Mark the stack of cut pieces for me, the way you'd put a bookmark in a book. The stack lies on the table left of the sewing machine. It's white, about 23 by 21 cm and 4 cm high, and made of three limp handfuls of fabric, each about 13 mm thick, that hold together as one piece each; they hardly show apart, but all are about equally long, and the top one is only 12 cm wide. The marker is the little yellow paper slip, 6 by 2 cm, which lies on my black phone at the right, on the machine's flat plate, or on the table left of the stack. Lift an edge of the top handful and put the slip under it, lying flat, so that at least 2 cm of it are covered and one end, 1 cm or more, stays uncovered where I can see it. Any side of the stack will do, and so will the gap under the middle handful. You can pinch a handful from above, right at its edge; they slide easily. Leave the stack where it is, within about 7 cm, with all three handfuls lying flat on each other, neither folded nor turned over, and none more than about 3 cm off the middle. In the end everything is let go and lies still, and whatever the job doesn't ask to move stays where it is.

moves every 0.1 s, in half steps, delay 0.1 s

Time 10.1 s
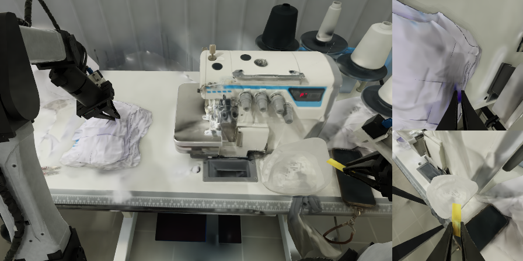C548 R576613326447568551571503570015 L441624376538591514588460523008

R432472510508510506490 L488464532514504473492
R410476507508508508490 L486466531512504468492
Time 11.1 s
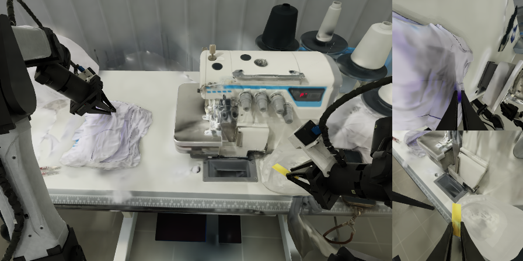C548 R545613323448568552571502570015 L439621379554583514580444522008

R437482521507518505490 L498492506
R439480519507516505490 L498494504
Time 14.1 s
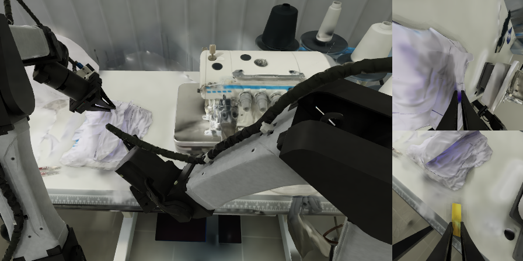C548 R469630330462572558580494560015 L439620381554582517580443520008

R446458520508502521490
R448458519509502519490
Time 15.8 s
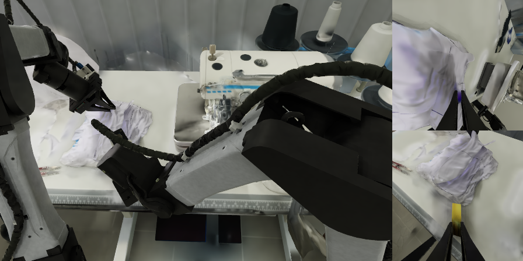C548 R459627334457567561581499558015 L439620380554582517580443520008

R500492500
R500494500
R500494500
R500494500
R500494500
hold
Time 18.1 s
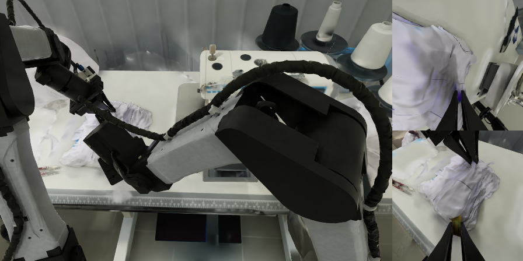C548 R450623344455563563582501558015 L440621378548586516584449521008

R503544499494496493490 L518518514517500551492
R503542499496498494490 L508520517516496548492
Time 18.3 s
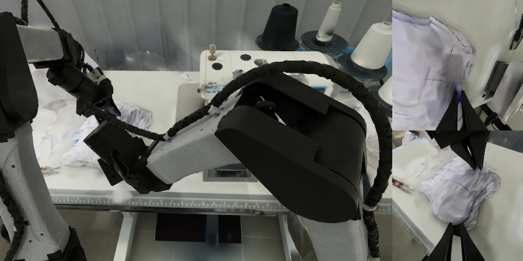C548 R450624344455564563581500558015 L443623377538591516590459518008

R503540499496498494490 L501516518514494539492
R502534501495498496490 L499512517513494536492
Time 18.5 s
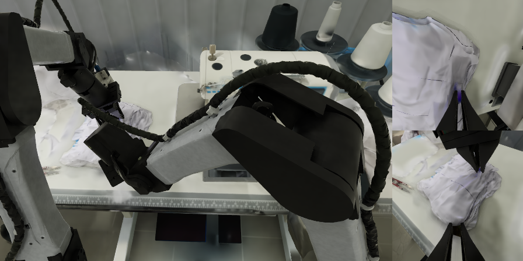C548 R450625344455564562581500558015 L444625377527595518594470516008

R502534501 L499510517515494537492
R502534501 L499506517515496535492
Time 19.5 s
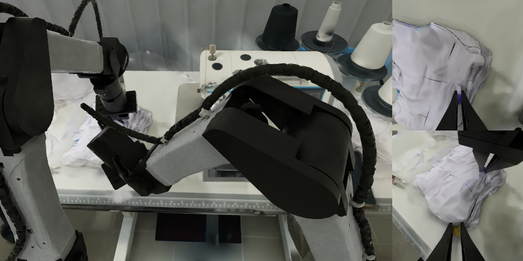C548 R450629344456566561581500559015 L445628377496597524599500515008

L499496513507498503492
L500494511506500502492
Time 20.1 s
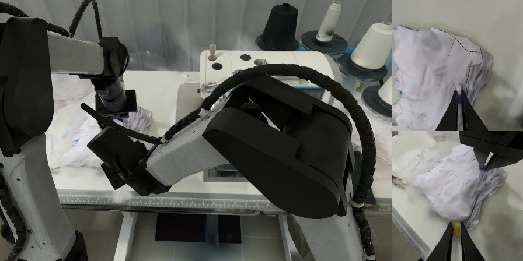C548 R450629344456566561581500559015 L445628378494596527599502516008

hold
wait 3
R500500500500500500515 L503496499500500500522
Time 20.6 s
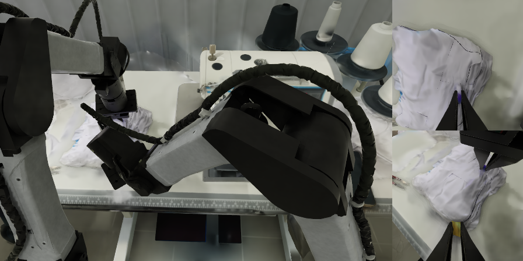C548 R450629344456566561581500559015 L445628379494596527599502516008

R502500501500500500515 L503494499500500500522
R514496482500500500512 L502468501500500500518
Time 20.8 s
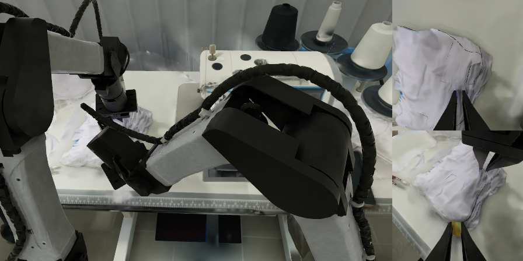C548 R450629344456566561581500559022 L445627379494596527599502516020

R524492469 L498448499
R528490466 L496446498
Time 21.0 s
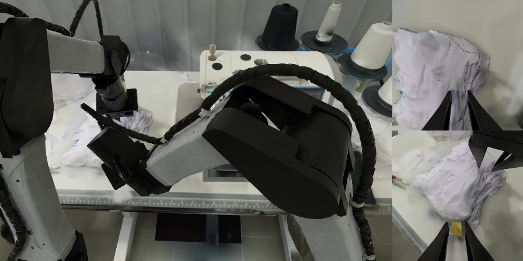C548 R451630344456567560581500559029 L445626379494596528599502516029

R545454472 L496420498
R557416479506502507500 L496406489
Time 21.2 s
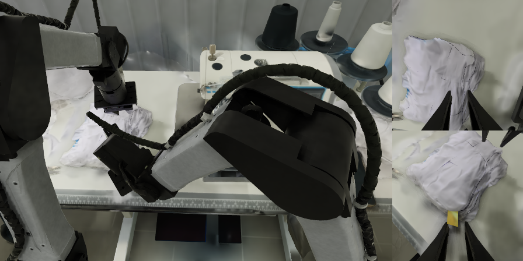C548 R454632341458569559580498559029 L446620380494595530599501516029

R549420487506502507500 L497428488494498499500
R530446491 L495460482492498499500
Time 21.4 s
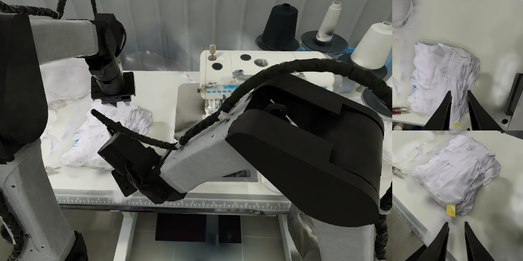C548 R458626339456567560580499559029 L446613381494595531599501516029

R519484497 L495496476487500499500
R519506495498500495500 L495514481487500501500
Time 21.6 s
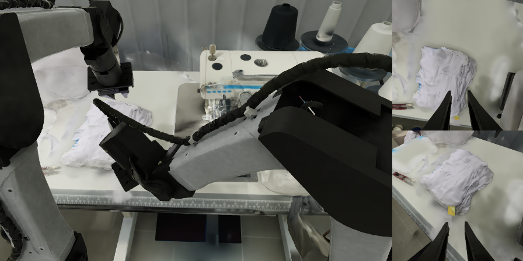C548 R458621339454564561580501559029 L446608381494595532599501516029

R518506495498500495500 L497510488489498500500
R518504495 L497508492492498499500
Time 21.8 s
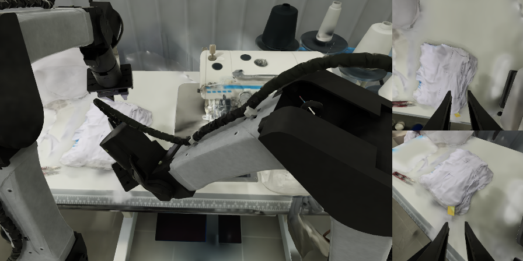C548 R459622339454564561580501559029 L445609380494595530599501516029

R513500495 L497508497
R508494497 L498510499
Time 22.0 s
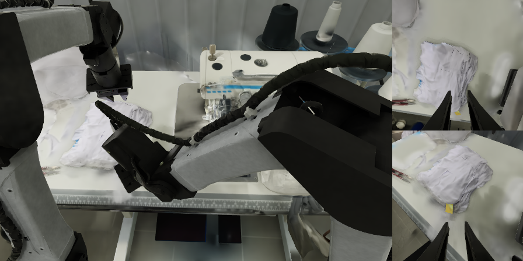C548 R460623339456566561580500559029 L445608379494596529599501516029

R503488499 L498512499
R500488500 L500512500
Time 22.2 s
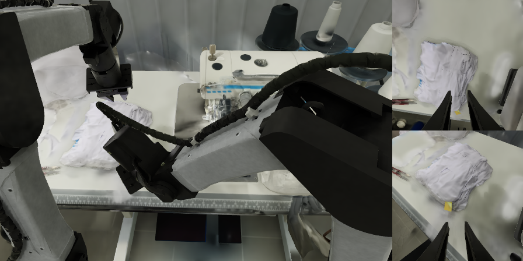C548 R461623338456566561580499559029 L445609379494596528599502516029

R500494500 L500506500
R500500500
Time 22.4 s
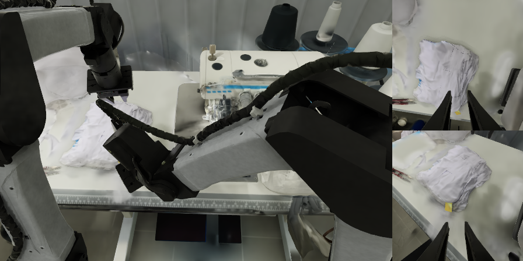C548 R460622338456566561580499559029 L445610379494596527599502516029

hold
hold
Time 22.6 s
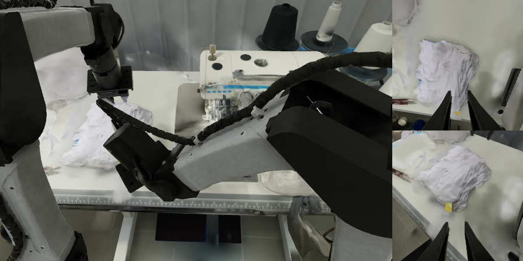C548 R461622338456566561580499559029 L445610379494596527599502516029

hold
hold
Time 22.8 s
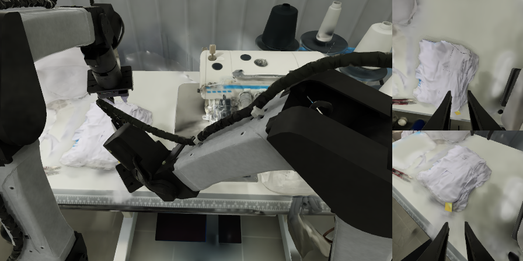C548 R461622338456566561580500559029 L445610379494596527599502516029

hold
hold
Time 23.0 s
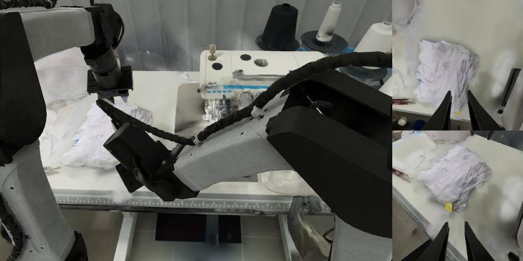C548 R461622338456566561580500559029 L446610379494596527599502516029

hold
hold
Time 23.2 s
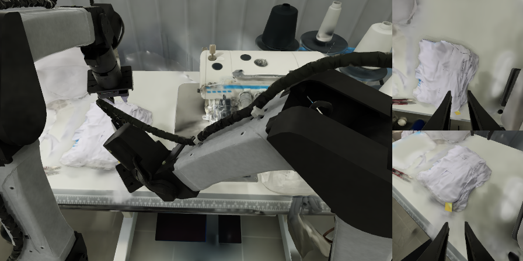C548 R461622338456566561580500559029 L446610379494596527599502516029

hold
hold
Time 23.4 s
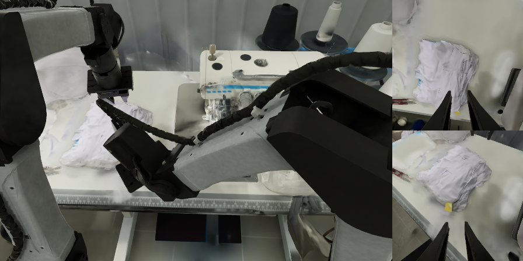C548 R461622338456566561580500559029 L446610379494596527599502516029

hold
hold
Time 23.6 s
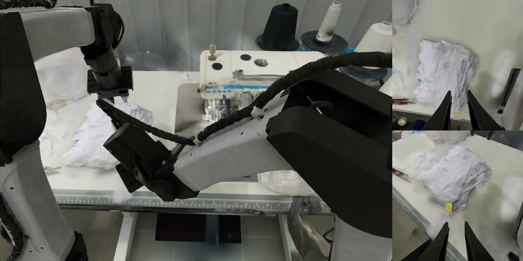C548 R461622338456566561580500559029 L446610379494596527599502516029

done
